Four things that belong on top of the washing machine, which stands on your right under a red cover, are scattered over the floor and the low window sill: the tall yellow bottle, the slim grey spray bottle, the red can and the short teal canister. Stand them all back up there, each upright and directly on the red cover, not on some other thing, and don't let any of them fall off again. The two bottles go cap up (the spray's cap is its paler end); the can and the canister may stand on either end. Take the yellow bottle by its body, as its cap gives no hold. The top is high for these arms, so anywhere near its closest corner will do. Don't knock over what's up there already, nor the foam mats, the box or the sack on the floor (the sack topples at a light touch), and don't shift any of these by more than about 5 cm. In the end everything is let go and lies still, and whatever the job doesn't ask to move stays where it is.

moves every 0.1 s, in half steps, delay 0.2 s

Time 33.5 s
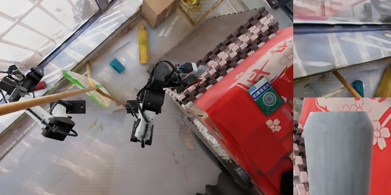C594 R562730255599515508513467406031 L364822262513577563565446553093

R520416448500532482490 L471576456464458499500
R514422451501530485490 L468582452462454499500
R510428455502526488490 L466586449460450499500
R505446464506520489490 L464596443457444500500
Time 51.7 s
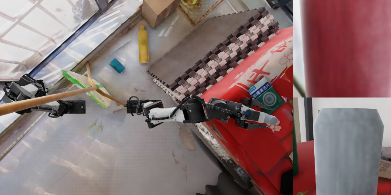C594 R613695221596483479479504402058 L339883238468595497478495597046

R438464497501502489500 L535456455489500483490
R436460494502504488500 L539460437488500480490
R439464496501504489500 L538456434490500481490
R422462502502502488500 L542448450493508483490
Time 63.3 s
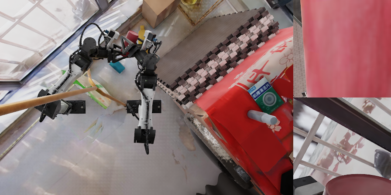C594 R484780303444520580550586514094 L485791283599515498512415449046

R511516517503510499500
R512514515504510497500
R511514514504508497500
R511516514504508497500
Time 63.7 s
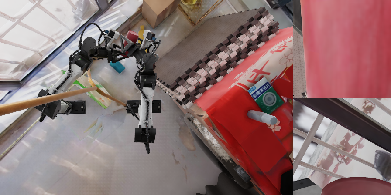C594 R483781304444520581550586514094 L485791283599515498512415449046

R511516514503508499500
R511516514503508499500
R511516513501508498500
R511516513501508498500
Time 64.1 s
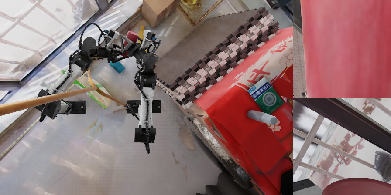C594 R483780304444519581550586514094 L485791283599515498512415449046

R511516513501508498500
R511516513501508498500
R511516513501508498500
R511516513501508498500
R510516512501508498500
R507510508503506499500
R504500505
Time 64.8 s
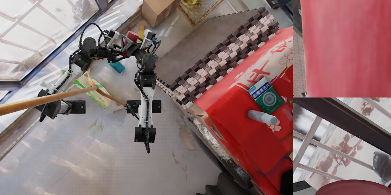C594 R484781305445519581550586513094 L485791283599515498512415449046

R501496503
R499496502
hold
hold
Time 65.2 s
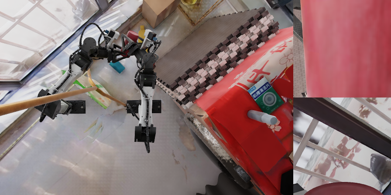C594 R485783306447519583551585512094 L485791283599515498512415449046

hold
hold
R500498500500500500460
R500498500501500498460
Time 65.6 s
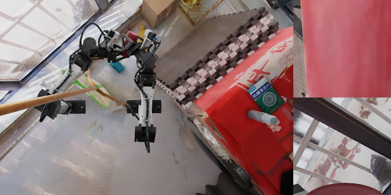C594 R485783306447519583551585512094 L485791283599515498512415449046

R500498500500500500460
R500498500500500500460
R498498499500498500460
R498498499500498500460
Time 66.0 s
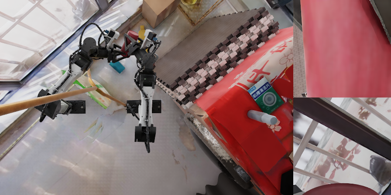C594 R485783306448519583551585512052 L485791284599515498512415449046

R498498499500498500460
hold
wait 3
L498502499499500502537
L498502499499498502537
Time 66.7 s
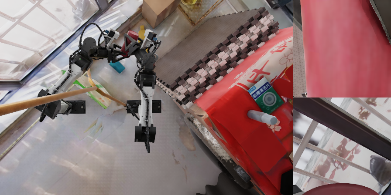C594 R485783306448519583551585512052 L485791284599515498512415449046

L498502499499500502531
R499494497
R499494497
R499494497 L498504499
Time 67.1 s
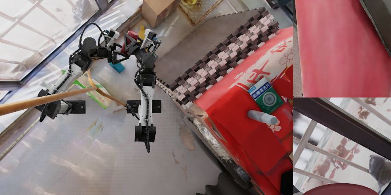C594 R485783306448520583551585511052 L485791284599515498512415448081

R499494497 L498504499
R499494497 L471496508
R499494497 L445488514
R514480491505504496490 L421482518496498503500
R525466486506508492490 L406474521498494504500
R535454480510512489490 L407464510500496504500
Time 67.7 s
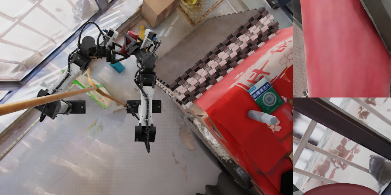C594 R485783306448520583551585511052 L482791285599515497512415449081

R550428472515518483490 L418466498501494507500
R564406468519524481490 L428478492499492511500
R570400464521526477490 L432492487497488514500
R557424473516522481490 L448498487495492513500
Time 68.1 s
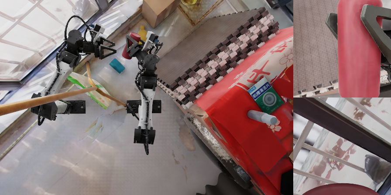C594 R487783304451522584553584509052 L470787290599517502515416448081

R556436470512522481490 L448500487496488516513
R557440469510524480490 L445500489497484519513
R568426463512530477490 L435500491498480521507
R554428465515524481490 L445498494499480520500
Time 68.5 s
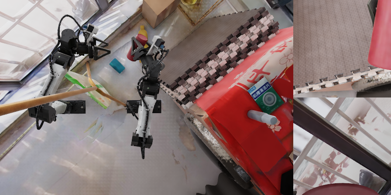C594 R496771300461519590561578510052 L462786289597523506523417449090

R553424462516524479490 L443502493498480521500
R556430461514526478490 L438508490496478525500
R565424457512530477490 L429510490496474529500
R552432461513526480490 L438508488496478525500
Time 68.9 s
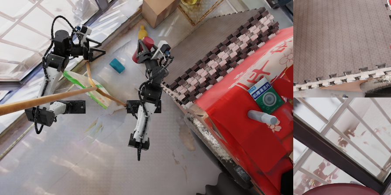C594 R504762296472517595568573507052 L455785289594530514533420450093

R550428456513526480490 L438508486498480526500
R551430454511526479490 L433510486496478529500
R562420451513530475490 L424510486495474531500
R547432457511524479490 L437508483495480527500
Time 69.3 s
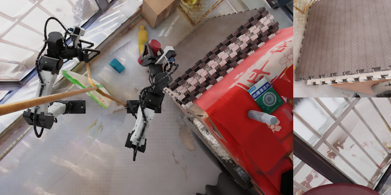C594 R512754292484515598574567502052 L447785289589540522546424454093

R544434455511524479490 L436508480495480527500
R544434453511526479490 L430512479496480529500
R553422446513530475490 L419510478494476533500
R538434457511524479490 L435508478495480527500
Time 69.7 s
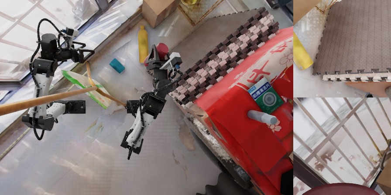C594 R520745288496511599579561496052 L439785289581550530558431458093

R536434456511524479490 L436506476494480529500
R539436455508526480490 L430510475493480530500
R552426448509532478490 L415508476494476533500
R553416446511532474490 L408506473495476536500
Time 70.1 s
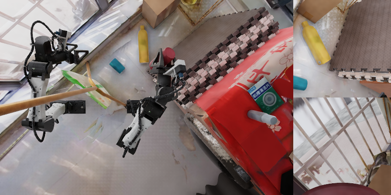C594 R526736282508506599584554490052 L431784288572559537570439463093

R551420450509532473490 L408506468494476537500
R545426451508530475490 L409506467493476539500
R545432456505530478490 L408506464491476538500
R546434454505530478490 L407506463491476538500
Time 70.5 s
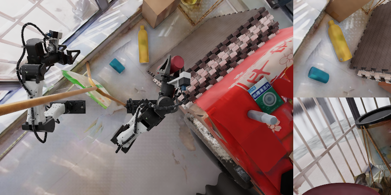C594 R534723274526497597587545478052 L419784287558569544582450471093

R544434455505528478490 L407506463490476537500
R540432453505528478490 L405504462490476537500
R534428452506528476490 L404502459489476539500
R531430453505526478490 L406504460489478539500
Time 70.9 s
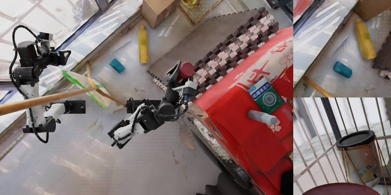C594 R542714268540491591586538466052 L409783286543576549590462479093

R532430451505528478490 L408504459489478539500
R535430450505528478490 L408504459488478537500
R534434452505526478490 L412502461489478535500
R535434450505528478490 L422502464489480530500
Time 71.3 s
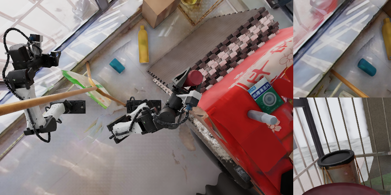C594 R549704261552483584583530454052 L397781284525582552597478488093

R534428448504528475490 L434504466488482528500
R529424448506526471490 L444506469488484523500
R528424442504528471490 L458508472489488517500
R529428440506528471490 L471510474489490512500
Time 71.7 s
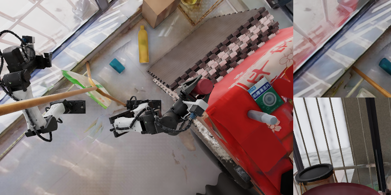C594 R558694252565477573576525440052 L386780282508585552600493496093

R526428441506528471490 L481512476489492508500
R528432438505528473490 L484510478490492506500
R528434433505528473490 L486510479491492504500
R525434430505528473490 L488508480492492503500
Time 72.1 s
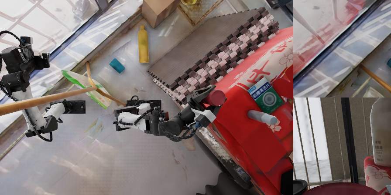C594 R567687243573470561567518428052 L383780281503586551600497498093

R523438429505526473490 L488510480492492503500
R523442426504526475490 L488510480492492503500
R522446423504528475490 L488510480492492503500
R520450422504528475490 L488510480492492503500
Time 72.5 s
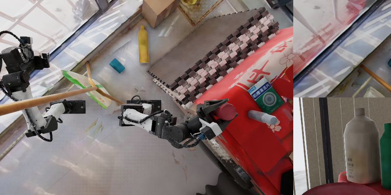C594 R574680231579462549556513418052 L383779281503586551600498498093

R518452422504528475490 L488510480492492503500
R516454416504530475490 L489508483492494503500
R507460438504522479490 L493506487495496502500
R508464437504522479490 L496504491
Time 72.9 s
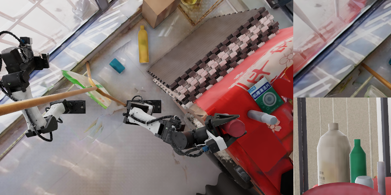C594 R581675218582455536544509411052 L382780280502587550600498500093

R508464428504526479490 L498502495
R513462410505532478490 L498502495
R512468425506526480490 L500502496
R515472422507526481490 L500502496
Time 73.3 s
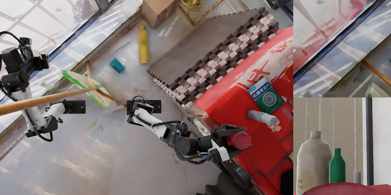C594 R585672208582450528535505407052 L382780279501587549600499501093

R518474417507528481490 L500502496
R520472405507532479490 L500502496
R515476420507528481490 L500502496
R525484425506526483490 L500502496
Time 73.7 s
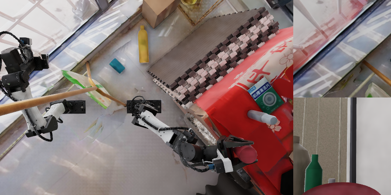C594 R589671199582446521527504404052 L382780279501587549600499501093

R533488427506526485490 L500502496
R541488420504528484490 L500502496
R531492431504526488490
R540502449504522493490
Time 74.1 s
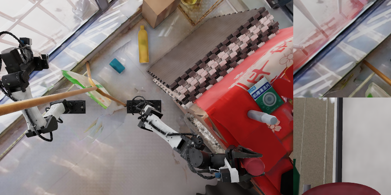C594 R596670188580441512517504402052 L382780279501587549600499501093

R540504467502518496490
R538500479501514498490 L500504500
R541504485503512499490
R540510484505510503490
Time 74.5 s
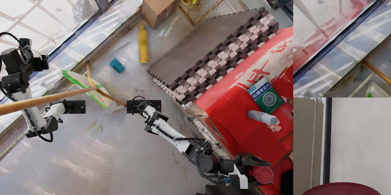C594 R603672181580441506511505401052 L382780279500587549600499501093

R539516482506510505490
R535516480506510505490
R531514480506510505490
R529514483506510505490
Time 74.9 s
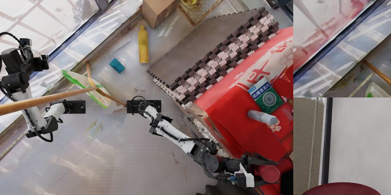C594 R608672182580440507510502401052 L382780278500587549600499501093

R527512482506508505490
R526512484506508505490
R529514483506508505490
R524514483508508506490
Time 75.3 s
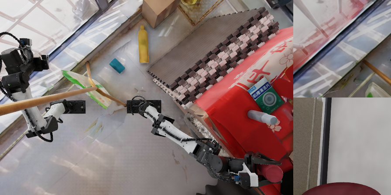C594 R612674181581441506509502400052 L382780278500587549600499501093

R520512483509508505490
R514510482507508504490
R511506483505508503490
R510506485505508503490
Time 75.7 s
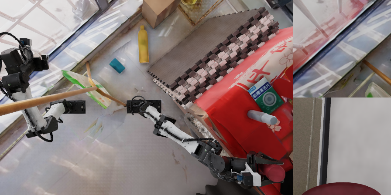C594 R614675181581442506509503400052 L382780278500587549600499501093

R510506485505508503490
R510508485507508504490
R510508485507506504490
R510508485507506504490
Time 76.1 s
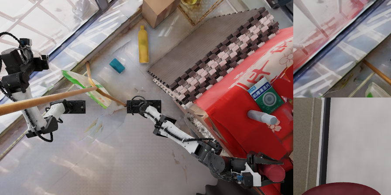C594 R614674181581442506509502400052 L382780278500587549600499501093

R510506485506506501490
R510506485506506501490
R510506485506506501490
R510506485506506501490
R510506485506506501490
R509508487505506503490
R510508489505504503490
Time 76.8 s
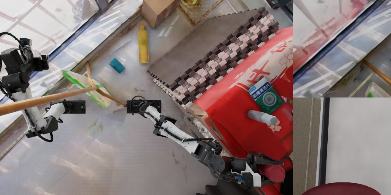C594 R614675181581442505508503400052 L382780278500587549600499501093

R511508492
R510508494
R510510494
R506508497
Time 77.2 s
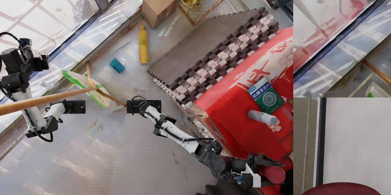C594 R614674180581442502506504400052 L382780278500587549600499501093

R505504498
R505506498
R505504498
R503504499
R503504499
R503504499
R503504499
R507508499500500504490
R512512499501500507490
R514516498503502508490
R517520498502502510490
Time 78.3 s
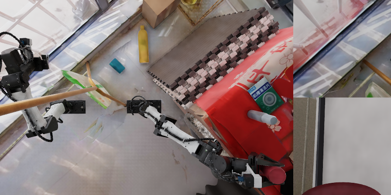C594 R615675179582442502506505400052 L382781279501587548600499501093

R517520498502502510490
R515520497500500509490
R518522496502500510490
R519524498501500512490
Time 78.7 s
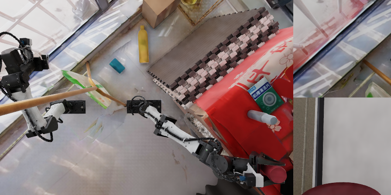C594 R616677179583445501506506400052 L382781279501587548600499501093

R522528498502500514490
R521528499502500514490
R520528501500500513490
R517526502499500515490
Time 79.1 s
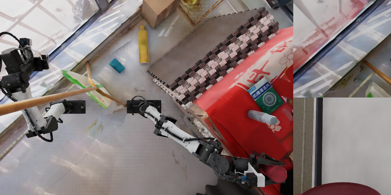C594 R617678179585447501505506400052 L382781279501587548600499501093

R514522503498500512490
R512522504498500512490
R508520506496498512490
R505516507497498510490
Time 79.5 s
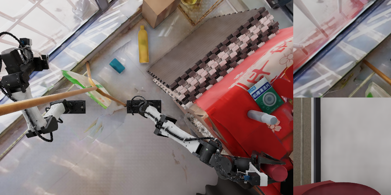C594 R620681179588452500504507400052 L382781279501587548600499501093

R504516509497498510490
R503516511497496510490
R503516511497496510490
R503516513497496510490
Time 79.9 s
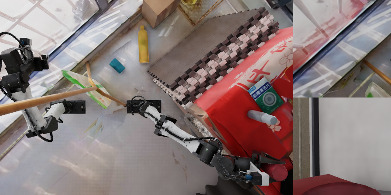C594 R621684178590456499503508400052 L382781279501587548600499501093

R504518513496496512490
R502516514494496511490
R502516514494496511490
R501516516494494511490
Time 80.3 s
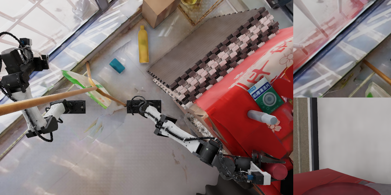C594 R623687178592460498502508400052 L382781279501587548600499501093

R502520514496494512490
R504526513497494514490
R500500500500500500490
hold
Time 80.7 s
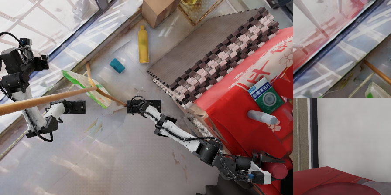C594 R623687178592461498501507400052 L382781279501587548600499501093

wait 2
R501502503500498500540
R501502503500498500540
R501502503500498500535
R501502503500498500506
